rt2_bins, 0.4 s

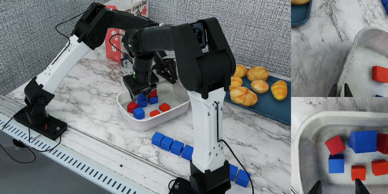R 211 27 100, 11 18 -98, 88 -48 1, 44. L 401 -21 64, -26 -74 -63, -96 11 26, 11. Camera -366 -326 658, 67 38 -64, 49 -87 0

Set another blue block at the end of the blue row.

0 127 129 95 129 127 130 138 128 128 128 128 128 128 250
